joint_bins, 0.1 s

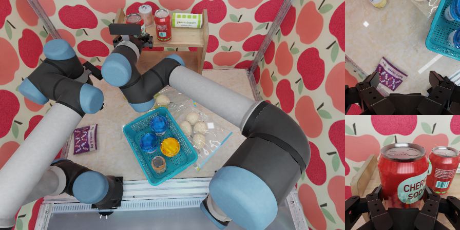R joints -138 -85 99 -164 -134 21, 493 84 498, 93 -10 -36, -11 -99 0, 63. L joints -204 -116 116 -89 -89 18, 334 305 300, -2 2 -100, -67 -74 -1, 85. Camera -104 -21 967, 47 -1 -88, -6 -100 -1

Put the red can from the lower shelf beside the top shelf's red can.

127 130 126 128 128 128 156 128 128 128 128 128 128 255
